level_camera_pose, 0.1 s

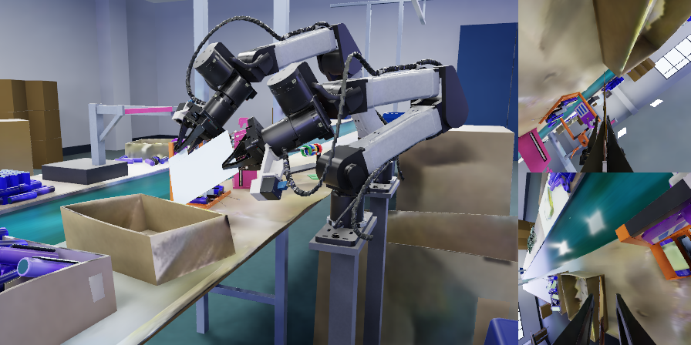R -155 119 906, -63 75 -22, 52 61 60, 29. L -56 130 801, -85 48 22, -50 -62 -60, 1. Camera 258, 0 18 98, 100 0 0
R461530477437575478552561560029 L486532450415548522450438440001

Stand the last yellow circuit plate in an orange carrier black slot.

R461529476437574477552562559021 L486532450415547522450438440000
